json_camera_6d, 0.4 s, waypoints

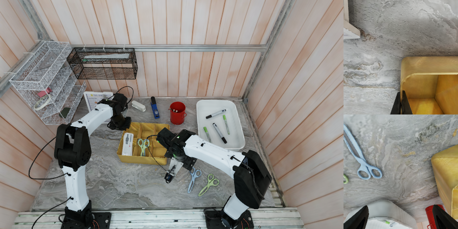R 45 211 815, 9 43 90, -86 -43 29, 89. L -264 81 977, 3 48 88, 100 5 -6, 3. Camera 878, 0 -64 -77
{"right": {"position": [0.045, 0.211, 0.815], "rotation": [-0.510, 0.793, -0.334, -0.856, -0.428, 0.290], "gripper": 0.089}, "left": {"position": [-0.264, 0.081, 0.977], "rotation": [0.072, -0.878, 0.474, 0.997, 0.050, -0.059], "gripper": 0.003}}

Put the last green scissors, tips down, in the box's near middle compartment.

{"right": {"position": [0.203, 0.286, 0.810], "rotation": [-0.765, 0.555, -0.326, -0.638, -0.589, 0.496], "gripper": 0.090}, "left": {"position": [-0.266, 0.088, 0.976], "rotation": [0.086, -0.867, 0.492, 0.996, 0.068, -0.054], "gripper": 0.000}}
